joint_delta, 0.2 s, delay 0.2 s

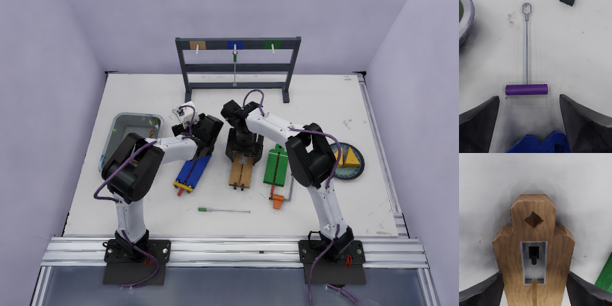R joints 38 128 101 -60 5 48, 316 -34 19, 7 -4 -100, -17 -98 3, 72. L joints -34 110 61 -2 -52 -45, 409 163 41, 75 43 -51, 50 -87 -1, 71. Camera -148 8 966, 46 1 -89, 0 -100 -1

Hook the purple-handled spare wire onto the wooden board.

R498494484512489498459 L518524488555517527501
